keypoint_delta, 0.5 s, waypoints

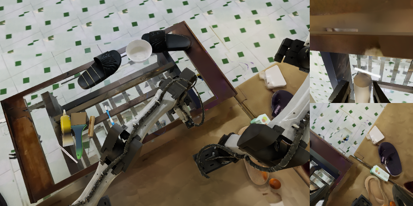R 415 543 340, 18 89 43, 91 1 -41, 93. L 101 843 303, 20 97 10, -86 23 -45, 34. Camera 860, 0 94 35, 100 0 0

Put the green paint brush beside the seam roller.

R500500500 L424439456494500483468504528
